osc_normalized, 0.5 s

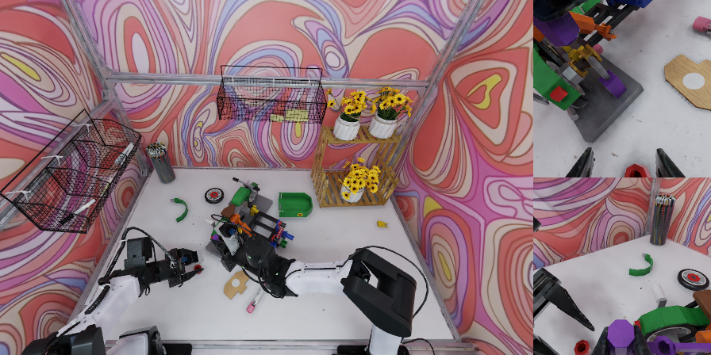R 272 151 166, 55 81 -19, 83 -56 0, 16. L 241 219 80, 47 -71 -53, -88 -31 -36, 46. Camera -90 15 818, 70 -1 -72, 0 -100 2

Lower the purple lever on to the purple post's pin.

[0.002, 0.000, -0.017, -0.006, 0.005, 0.001, 1.00, 0.000, 0.000, 0.000, 0.000, 0.000, 0.000, -0.02]
